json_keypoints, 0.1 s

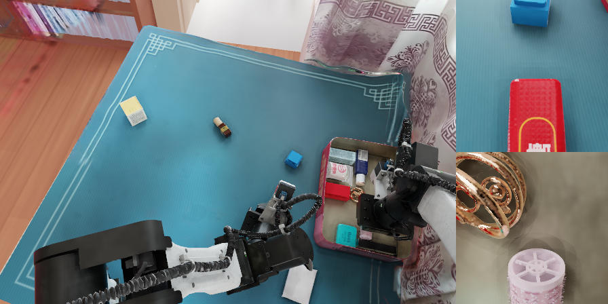R 320 -234 24, 0 1 -100, 9 -100 0, 24. L 290 -31 24, 79 -10 -61, -12 -99 0, 28. Camera 94 18 699, 40 13 -91, 30 -95 0
{"right": {"points": [319.6, -234.4, 144.3, 318.1, -212.1, 24.4, 322.0, -255.4, 24.2]}, "left": {"points": [195.9, -19.7, 96.9, 287.4, -55.1, 23.8, 293.3, -7.7, 23.8]}}

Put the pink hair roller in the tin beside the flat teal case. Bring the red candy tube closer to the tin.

{"right": {"points": [319.6, -234.4, 144.3, 318.4, -215.7, 24.4, 321.7, -251.8, 24.2]}, "left": {"points": [195.7, -19.9, 96.6, 287.5, -50.8, 23.2, 292.2, -13.2, 23.0]}}
